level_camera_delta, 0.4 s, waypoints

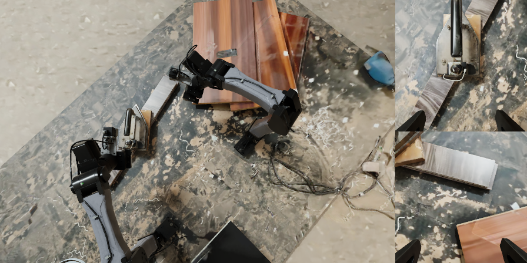R -38 877 358, -44 89 11, 26 1 97, 91. L -289 824 89, 3 89 45, 100 -2 -4, 80. Camera 1062, 0 98 20, 100 0 0

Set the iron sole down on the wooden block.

done
